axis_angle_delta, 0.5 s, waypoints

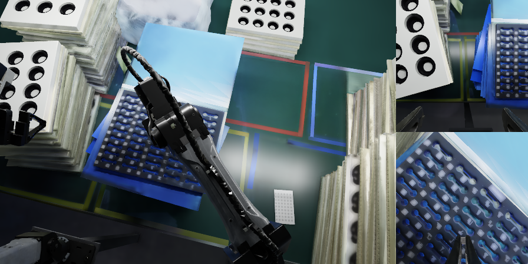R 383 83 335, 35 33 -88, 69 -73 0, 7. L 275 354 455, 47 -2 -88, -1 -100 2, 93. Camera 152 -64 943, 35 8 -93, 22 -97 0

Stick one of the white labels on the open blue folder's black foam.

right position: -0.4 0.3 -2.2; rotation: -0.45 0.58 -0.68 0.4; gripper: 0.4
left position: 0.0 0.0 0.0
